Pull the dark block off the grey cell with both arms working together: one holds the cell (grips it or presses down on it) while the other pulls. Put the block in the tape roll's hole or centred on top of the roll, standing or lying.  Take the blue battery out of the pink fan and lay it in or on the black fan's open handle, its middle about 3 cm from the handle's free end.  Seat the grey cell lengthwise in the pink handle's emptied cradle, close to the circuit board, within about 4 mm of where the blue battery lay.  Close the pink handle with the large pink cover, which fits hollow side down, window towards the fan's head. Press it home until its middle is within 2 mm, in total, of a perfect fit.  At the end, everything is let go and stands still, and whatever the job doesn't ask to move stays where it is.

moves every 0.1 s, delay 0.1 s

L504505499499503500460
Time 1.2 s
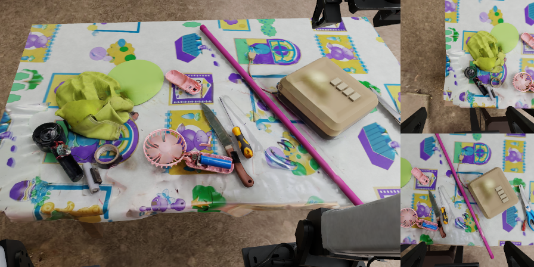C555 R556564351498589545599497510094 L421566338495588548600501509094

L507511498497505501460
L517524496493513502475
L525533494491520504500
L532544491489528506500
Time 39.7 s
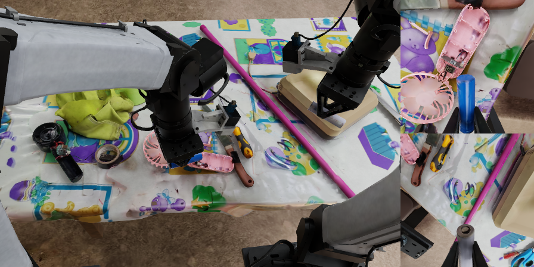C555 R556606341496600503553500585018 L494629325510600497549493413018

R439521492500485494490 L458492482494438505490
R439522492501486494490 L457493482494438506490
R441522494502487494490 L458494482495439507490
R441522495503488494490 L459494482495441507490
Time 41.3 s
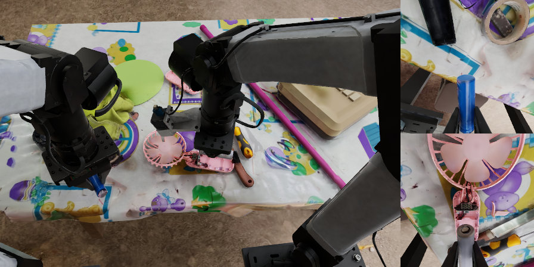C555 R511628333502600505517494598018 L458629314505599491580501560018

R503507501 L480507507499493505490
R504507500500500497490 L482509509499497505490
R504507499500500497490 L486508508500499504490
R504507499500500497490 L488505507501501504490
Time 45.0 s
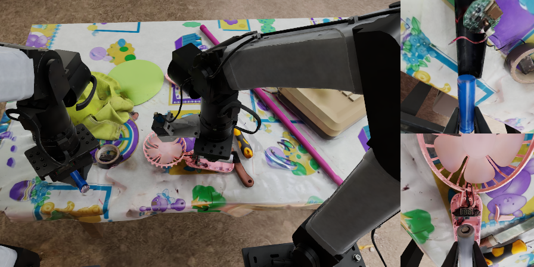C555 R512633333505600505517494598018 L448634318502599488576506565018

R500503503500498500490 L497506509502502500490
R501503503 L497507510
R501503503 L497506510
R501501502 L498505508
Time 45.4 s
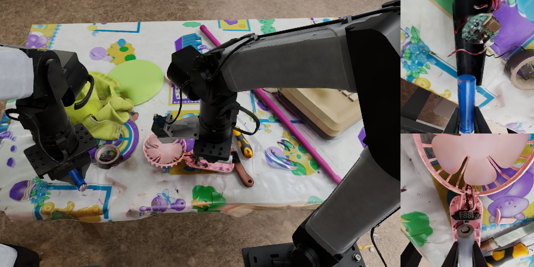C555 R512634333505600505516494599018 L447635320502599488576506564018

R501500502 L500503507
R501500502 L501502506
R502500502 L501502505
R501500502 L500502505
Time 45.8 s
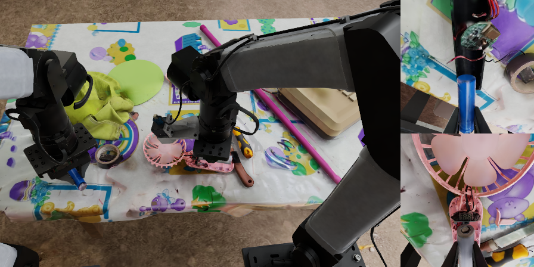C555 R512634333505600505516494599018 L447636320502599489576506564018

R501500501 L500501504
L500501503
R502500502 L500500502
R502500502 L500500502
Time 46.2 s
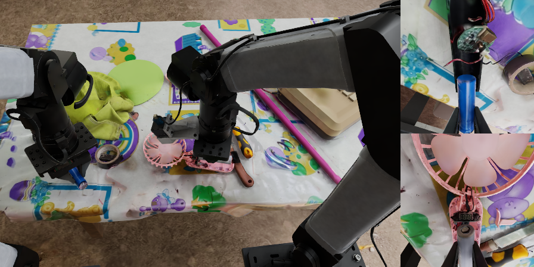C555 R512634333505600505516494599018 L447636321502599490577505564018

R502500502
hold
hold
hold
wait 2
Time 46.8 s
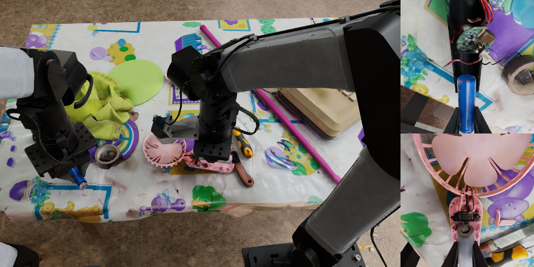C555 R512634333505600505514494599018 L447636321502599490577505564018

hold
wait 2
R500501500 L499501503
R500502500 L498502504
R500505500 L495503507
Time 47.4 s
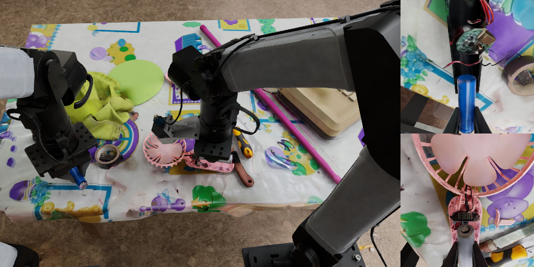C555 R512634333505600505514494599018 L446637321502599489577506564018

R500507500 L493503510
R499506500 L495501510
R499506501 L496501510
R499505501 L496500510
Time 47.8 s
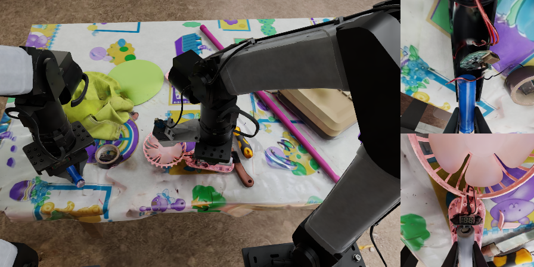C555 R512636333505600505514494599018 L444638323502599489576506564018

R499505501 L496500508
R499504501 L496500509
R499504501 L496500509
R499503501 L497500508
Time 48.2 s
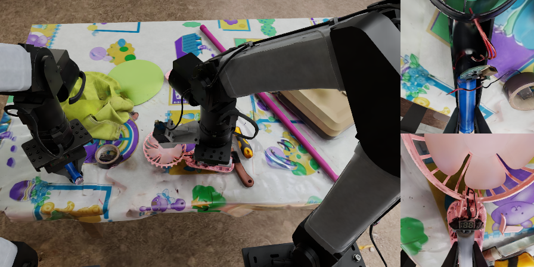C555 R512638333505600505514494599018 L443638325502599489576506564018

L497500507
L497499506
L498499506
L499499505
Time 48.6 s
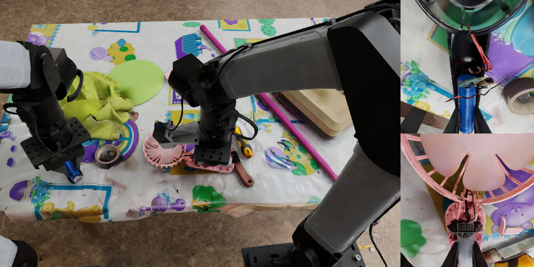C555 R512638333505600506514494599018 L442639326502599489576506564018

L500499504
L500499503
L500499503
L500499503
L500499503
L500499503
L500499502
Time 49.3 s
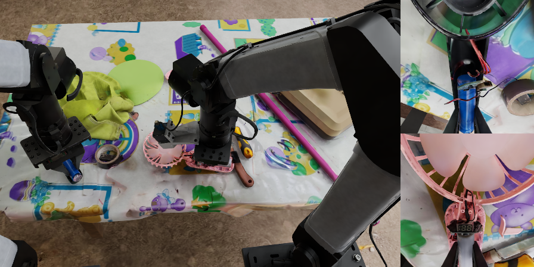C555 R512638333505600506514494599018 L442639326502599489577505564018

L500499502
hold
hold
R500500500500500500514 L500499501501500500514
R500499500500500500510 L500499501500500500514
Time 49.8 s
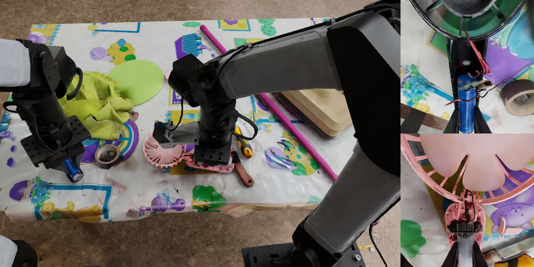C555 R512638333505600506514494599020 L442639327502599490577505564019

R500499500500500500507 L500499500500500500512
hold
R500496500 L500496499
R500493500 L500493498
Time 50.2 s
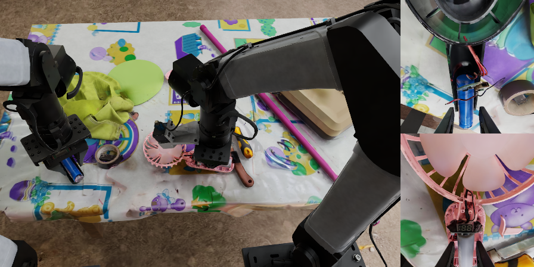C555 R512638333505600506514494599027 L442638327502600490577505564031

R500484500500500500511 L500485498500500499512
R499475501500500500511 L500479496499500499512
R495467511501503502529 L502472496502498498530
R492462520502506504523 L504467497505496496524
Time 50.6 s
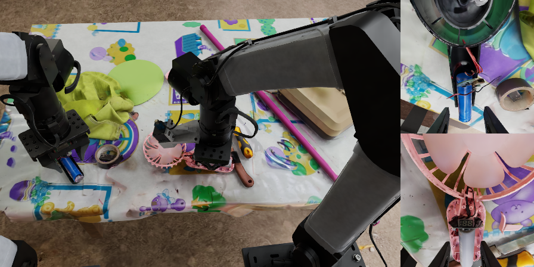C555 R512635334506600504514495599048 L441634329502600492577504564052

R487467537502511506512 L508468497509492492513
R483474547501515508500 L511470499512488488500
R478484558499518509500 L515473502516485484500
R475491563498520510500 L517476503518483481500
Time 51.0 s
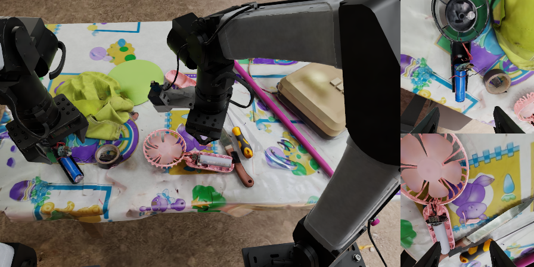C555 R507626350500600509528491596060 L442624331508599507571490570065

R473491566498519512500 L519479504520484478500
R471490567499519513500 L521478508522485477500
R472489564499517513500 L522476512523487476500
R472489562498516513500 L523474514524488475500
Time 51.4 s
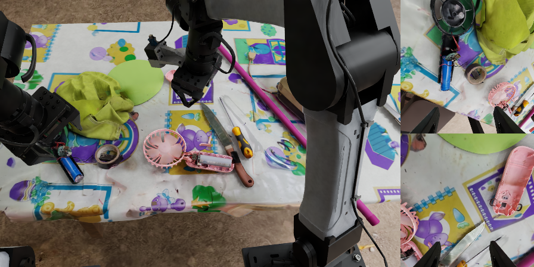C555 R499625374492599511546494588060 L445617331522593529556463575065

R475491553498514511500 L522474515524491476500
R478492547497512510500 L521474515523493477500
R483497532496510508500 L520475515521496479500
R487501522496507507500 L518476515520498480500
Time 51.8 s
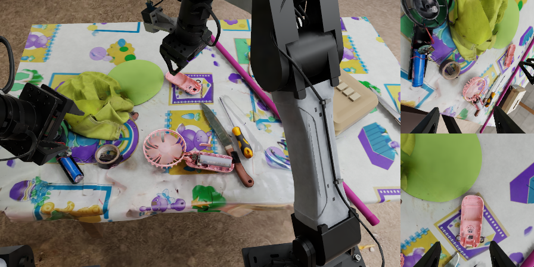C555 R492623394484598515558497582060 L449610335534579550539439569065

R493510508495505505500 L516479512517499483500
R495516502496503504500 L514481510515500486500
R496518499498502503500 L513484508512501489500
R497520498499502503500 L510487507509502491500
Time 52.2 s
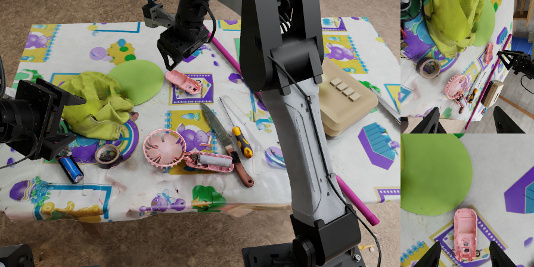C555 R491628395483598511561502579060 L451605337541568561530427561065

R497516500500501503500 L508491505507502493500
R495508504502501504500 L507493503505502494500
R493498507503501505500 L507496501504502495500
R494496506503501504500 L507496501504502496500
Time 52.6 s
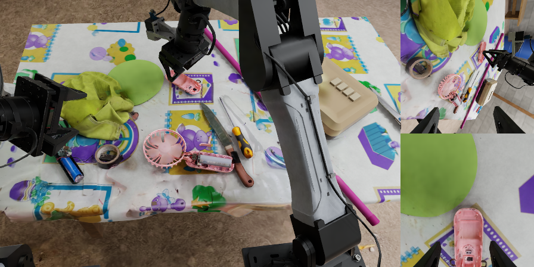C555 R492634394483598509561503579060 L452604338543565562528425559065

R495495505502501504500 L506497501503502496500
R495495503501500503500 L506496501503502496500
R495495503501500503500 L506497500503502496500
R496495503501500503500 L506497500503502497500
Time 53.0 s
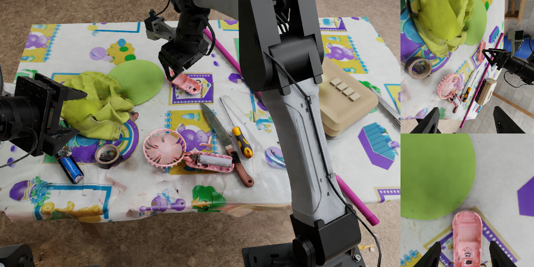C555 R492634394483598510561503579060 L452604338543565563528424559065

R496495503501500503500 L506497500503502497500
R496495503501500503500 L506497500503502497500
R495495503501500503500 L506497500503502497500
R495495503501500503500 L506497500503502497500
R496495503501500503500 L506497500503502497500
R496495503501501503500 L505497501503501497500
R497495503501501503500 L503497501
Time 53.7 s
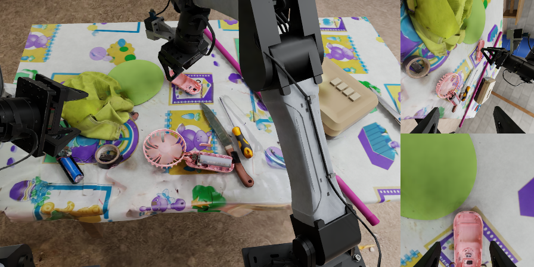C555 R491634394482598510561503579060 L453603338545563563527423558065

R497495503 L502498501
R497495503 L502498500
R497495503 L502499500
R496495503
